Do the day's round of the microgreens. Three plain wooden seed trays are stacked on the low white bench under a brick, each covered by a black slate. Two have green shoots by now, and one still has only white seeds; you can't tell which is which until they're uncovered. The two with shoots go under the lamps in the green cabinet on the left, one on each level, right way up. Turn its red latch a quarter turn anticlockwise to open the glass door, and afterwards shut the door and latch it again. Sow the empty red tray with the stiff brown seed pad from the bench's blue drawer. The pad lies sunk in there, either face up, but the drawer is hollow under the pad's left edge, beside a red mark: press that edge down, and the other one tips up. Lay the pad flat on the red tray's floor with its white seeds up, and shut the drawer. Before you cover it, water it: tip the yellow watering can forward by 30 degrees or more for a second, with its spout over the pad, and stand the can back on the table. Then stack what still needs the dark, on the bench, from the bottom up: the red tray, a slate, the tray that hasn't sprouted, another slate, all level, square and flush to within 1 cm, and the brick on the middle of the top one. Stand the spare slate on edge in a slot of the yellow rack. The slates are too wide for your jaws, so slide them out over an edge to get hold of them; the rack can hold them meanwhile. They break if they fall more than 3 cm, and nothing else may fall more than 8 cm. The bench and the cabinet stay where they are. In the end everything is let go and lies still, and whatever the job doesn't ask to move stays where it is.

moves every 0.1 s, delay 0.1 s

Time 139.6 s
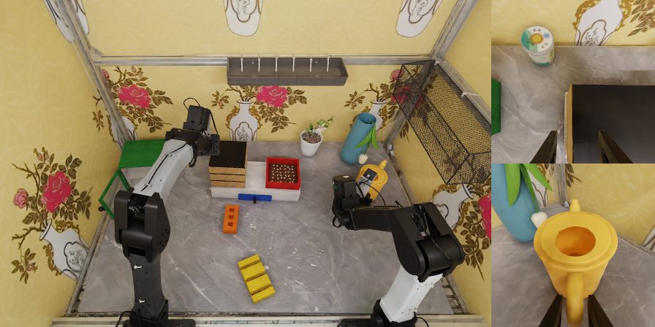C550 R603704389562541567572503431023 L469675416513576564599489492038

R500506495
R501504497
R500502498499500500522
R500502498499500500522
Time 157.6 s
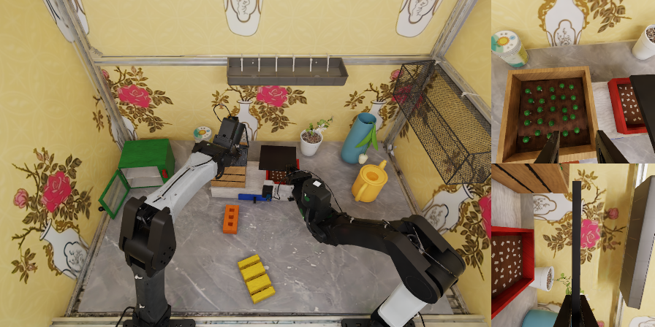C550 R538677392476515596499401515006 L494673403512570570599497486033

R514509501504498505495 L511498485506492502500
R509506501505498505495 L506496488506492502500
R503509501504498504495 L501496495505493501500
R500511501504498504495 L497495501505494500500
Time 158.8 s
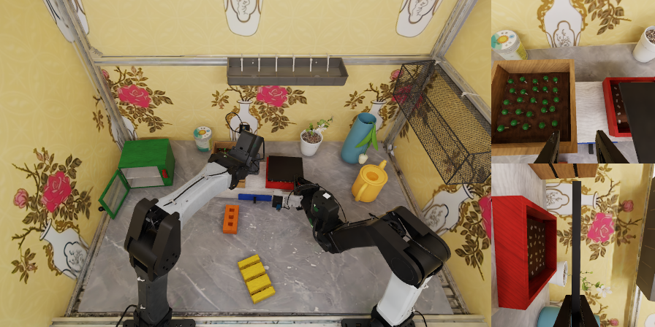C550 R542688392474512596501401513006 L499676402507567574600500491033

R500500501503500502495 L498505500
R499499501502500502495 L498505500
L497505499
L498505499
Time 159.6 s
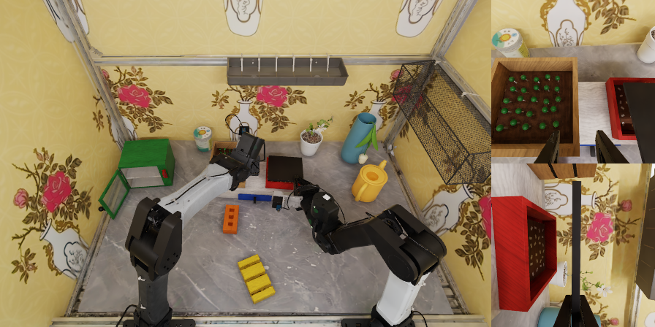C550 R542687392474510596503401511006 L498677402505566575600500494033

hold
hold
hold
hold
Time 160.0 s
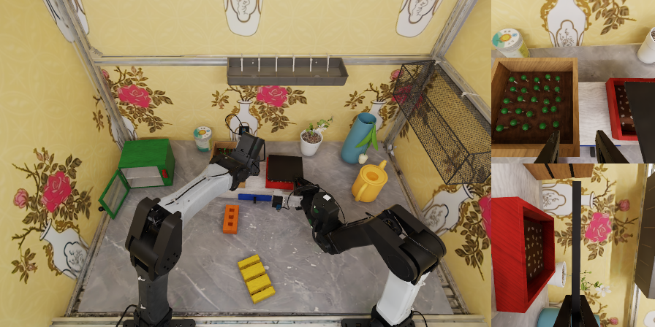C550 R542687392474510596503401511006 L498677402505566575600500494033

hold
R498507500501499501495 L499505505
R495512499502499502495 L498510511
R494519499 L498514516499500500500
R494519499 L499514518
R496512499502499501495 L498510520
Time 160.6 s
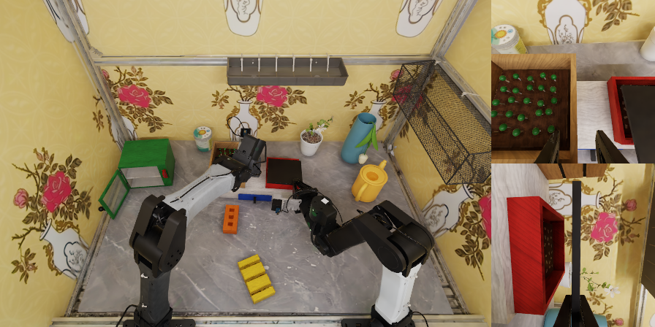C550 R541696392474511596503401512006 L499682406504566575600501494033

R496507499503499501495 L497510520
R497502499502499501495 L497508515
R498501500 L497506509498502500500
R498502499500499500514 L497504503497502500487
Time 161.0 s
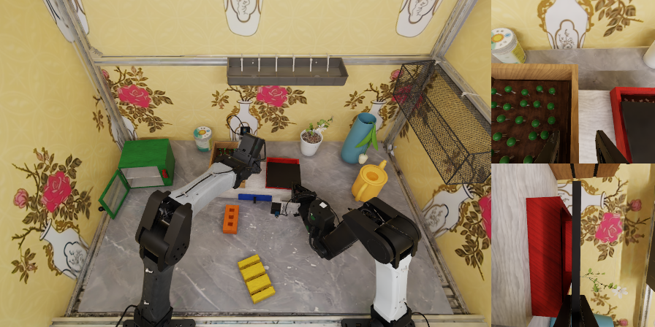C550 R541698392474510596504401511006 L499683410504565576600499495033

R497502499500499500513 L497504502496502501487
R497504499500500500528 L498504501497502501483
R498507499499500499519 L499504501497502501490
R501502488499500500510 L498503499497502501485
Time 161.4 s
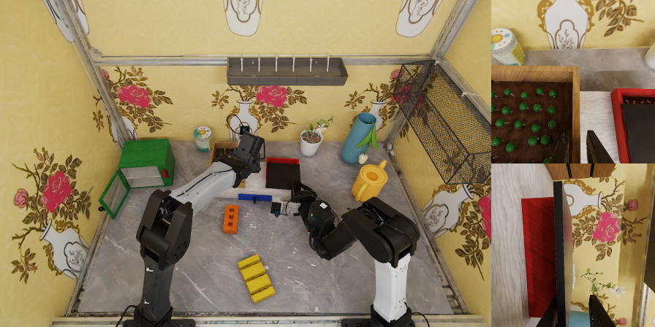C550 R541697393474508596505401510035 L499683410504565576600500495011

R504494477498500501500 L499503499497502500489
R506497469496500500500 L499487498498501500494
R507494470496501500500 L498472498499501501494
R505498479496502500500 L498469498499500501494
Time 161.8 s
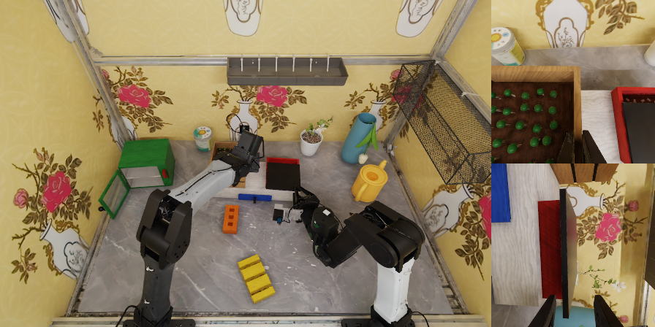C550 R542696384472509596506401511036 L498683410505569573600500493007

R501505486494509497489 L490461493
R497508491493515494489 L482456488504498499494
R497507493493515494494 L480459487505498499494
R497508497494517492484 L473451482508497498494
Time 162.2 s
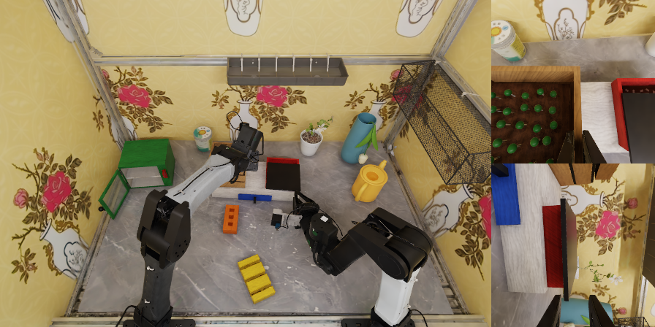C550 R540697379480513597505401515022 L495680406504574568600502492007

R498511499494519491484 L469447478510497497494
R493516498493520489492 L464449474510497498494
R496517498493515490500 L473456483510498498494
R497519500492513490491 L473460484510498498494
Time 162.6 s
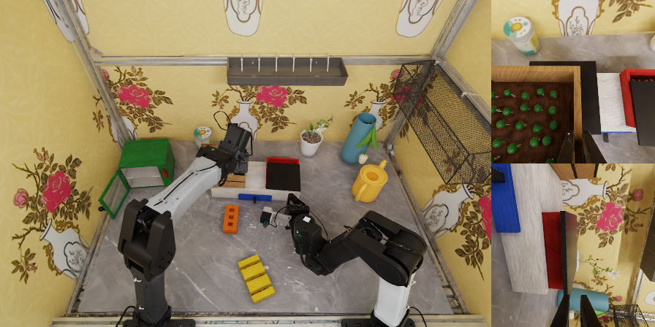C550 R535697379494516599503401516005 L486673398503573568600501495007

R497515501493511491491 L472464482509498498494
R490511503495510492500 L467465477509498499494
R490508508496507494500 L462464477510497498494
R496508514497505496500 L461466477511497498494
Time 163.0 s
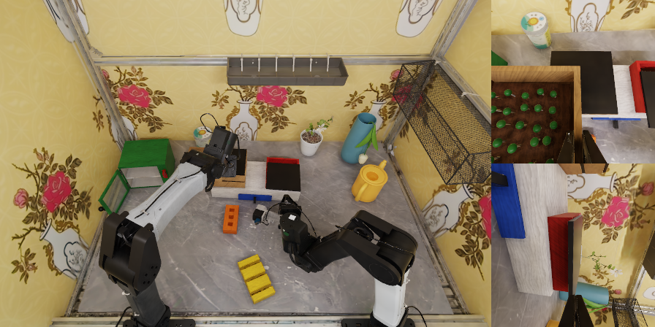C550 R531698381501517599503401517000 L475670391502573568600501496007

R502507516497504496500 L466471482510497498494
R503508510497503497500 L466480486510498499494
R502508504497501497500 L466487489510498499494
R500509500497499496500 L469490490510499499494
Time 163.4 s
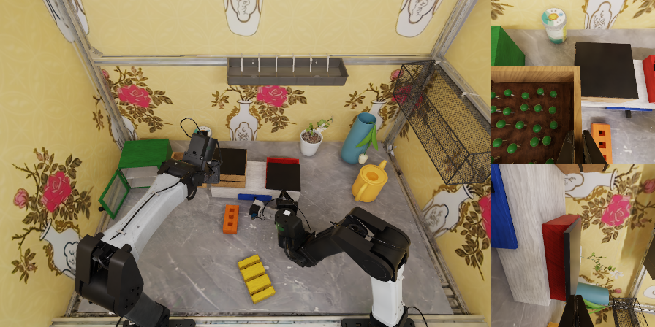C550 R532698384503516599504401516000 L463673384499575566600501500007

R499509499497499496500 L470492496511499499494
R499509499497499496500 L472493501513499498494
R500509499497500496500 L472496503514499498494
R500508499497500496500 L472499505514499499494
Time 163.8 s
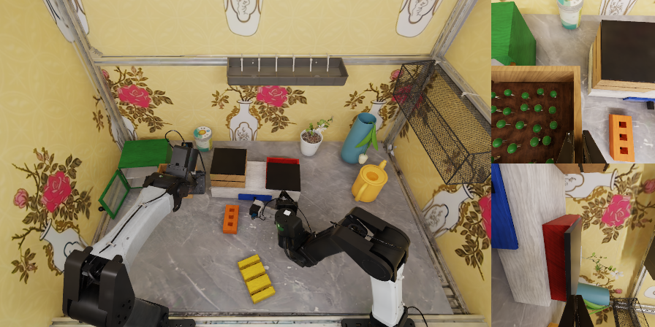C550 R532698384503517599504401516000 L454680381498576565600501502007

R500508499497500496500 L473499507515500499494
R501507500497500496500 L473499510515500500494
R501507500497500496500 L481489512516501500494
R500505500498500497500 L482489513516501500494
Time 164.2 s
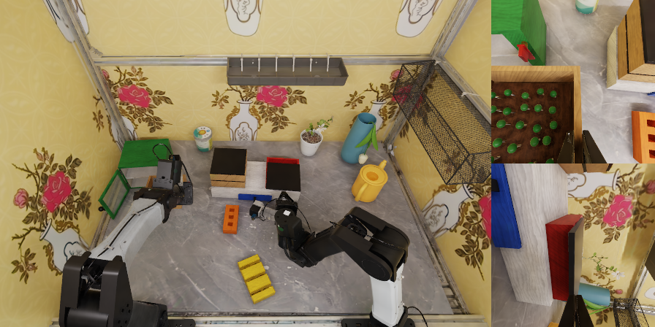C550 R532700384503518598502402518000 L444690379497577564600500504007

R499503500 L480491513516501500494
L473499511515500501494
L479493511515500501494
R499497501 L480493513515500502494
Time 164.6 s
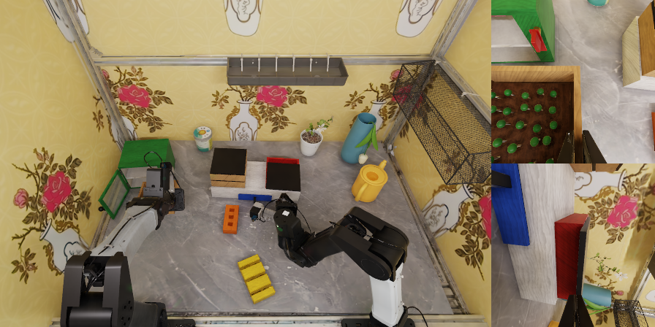C550 R532701384503520598500402520000 L436697378497577564600499506007

R499497501 L478496514515501502494
R500497501 L472504513514500502494
L477501512512500503494
L479502513512501503494
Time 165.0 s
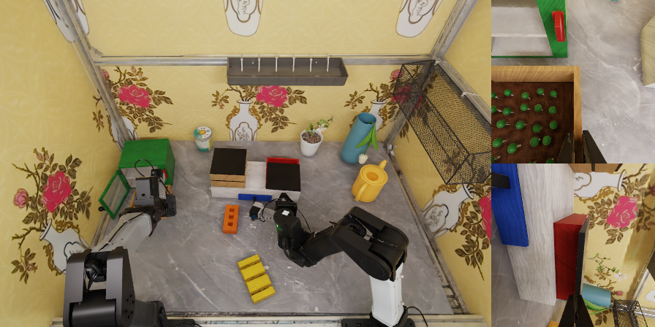C550 R532700384503519598500402519000 L428705377496576565600498508007

L478500516514501503494
L472504516514500504494
L479499514512500504494
L485494521513501504494
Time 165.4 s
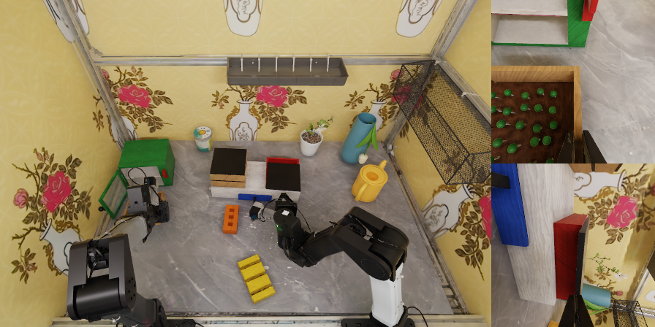C550 R532700384503519598500402519000 L422713377496576565599497510007

L489489527514502505494
L488491528514501505494
L489487524513501505494
L492486523511500504494
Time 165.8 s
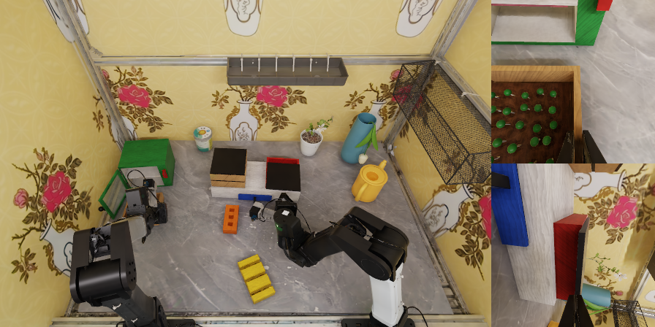C550 R532700384503519598500402519000 L420716381496573568600498508007

L496486522510500503494
L497486523509500502494
L499487521508500502494
L500487520508500502494
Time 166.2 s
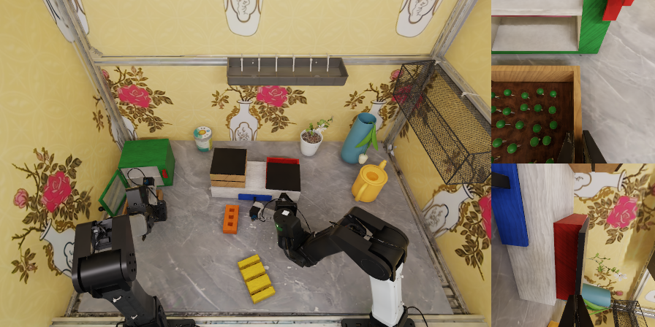C550 R532700384503519598500402519000 L419717384495572569600499508007

L500488519507500501494
L501489518507500501494
L501489516507500501494
L502489512506500501494
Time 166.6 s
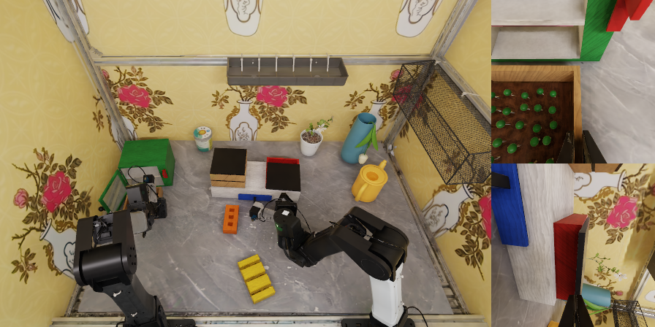C550 R532700384503519598500402519000 L418717387495571570600500508007

L502488510506500501494
L503488509506500501494
L502488509506500501494
L502488509505500501494
L502488509505500501494
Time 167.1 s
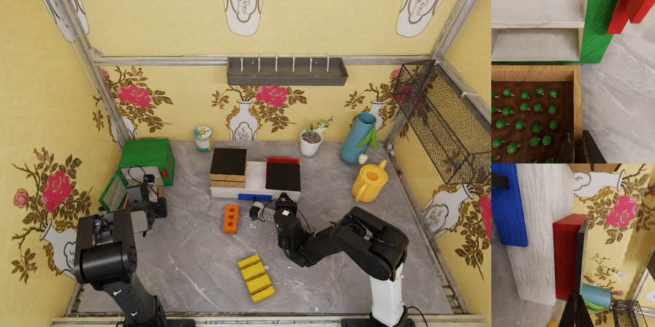C550 R532700384503519598500402519000 L419717387495571571600499507007

L500489508505499501494
L498489508505499501494
L497489507505499501494
L497491506504499501494
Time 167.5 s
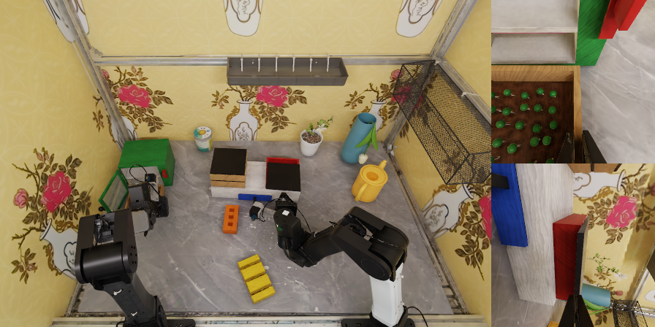C550 R532700384503519598500402519000 L420717388496569572600499507007

L497492504503500501494
L498494503
L499495502
L499496501
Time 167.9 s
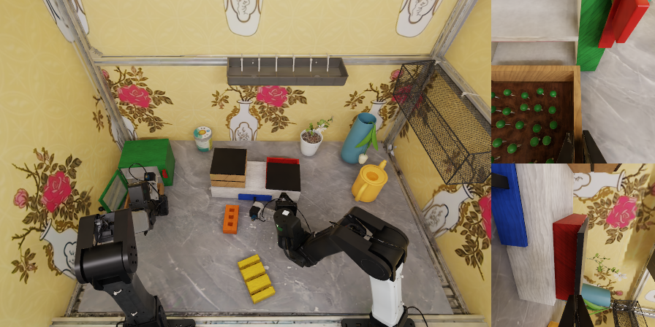C550 R532700384503519598500402519000 L419716389495568573600499507007

L499497500
L499497500
L499497500
L500497500
L500498500
hold
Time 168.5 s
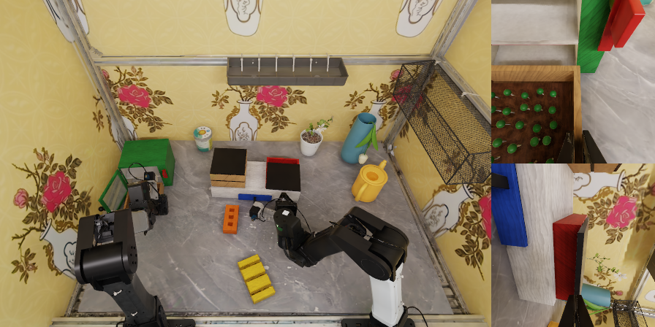C550 R532700384503519598500402519000 L419715389495567574600499507007

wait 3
R500500505501501501500 L498500502500499501494
R500500510 L496500505500498502494
R500499516502503502500 L497499505
R500501520502503502500 L497501503
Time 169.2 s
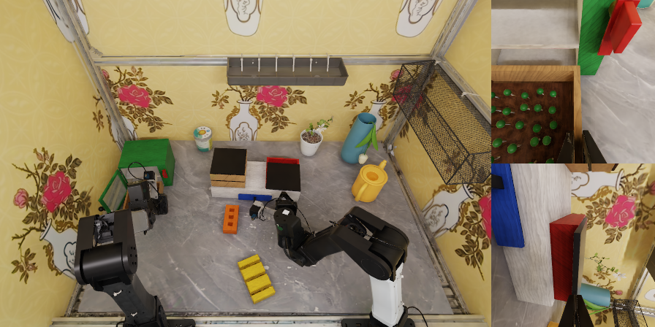C550 R532698387504517599503401517000 L418713391494566575600500508007

R499506519501503501500 L498504500
R500511515 L499506499
R500512513499502499500 L500506499
R500511509 L500506499
